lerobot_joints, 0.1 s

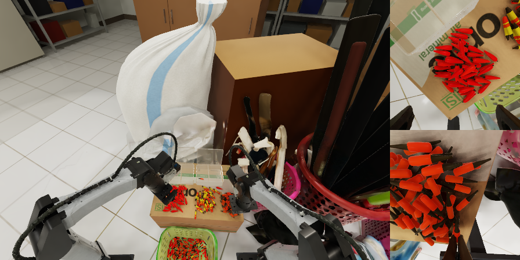R joints 23 76 48 -63 0 19, 181 -234 26, -1 -1 -100, 8 -100 1, 4. L joints -44 90 74 -61 -1 -2, 239 84 93, 17 -15 -97, -67 -75 0, 93. Camera -91 -52 800, 70 0 -71, -1 -100 -2
{"right_j1.pos": 23.2, "right_j2.pos": 76.1, "right_j3.pos": 47.9, "right_j4.pos": -62.7, "right_j5.pos": 0.2, "right_j6.pos": 18.6, "right_grip.pos": 4, "left_j1.pos": -43.8, "left_j2.pos": 90.4, "left_j3.pos": 74.5, "left_j4.pos": -60.7, "left_j5.pos": -0.5, "left_j6.pos": -1.9, "left_grip.pos": 100}

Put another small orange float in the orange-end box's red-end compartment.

{"right_j1.pos": 23.4, "right_j2.pos": 75.5, "right_j3.pos": 52.8, "right_j4.pos": -68.5, "right_j5.pos": 0.1, "right_j6.pos": 17.9, "right_grip.pos": 0, "left_j1.pos": -43.8, "left_j2.pos": 90.4, "left_j3.pos": 74.5, "left_j4.pos": -60.7, "left_j5.pos": -0.5, "left_j6.pos": -1.9, "left_grip.pos": 100}
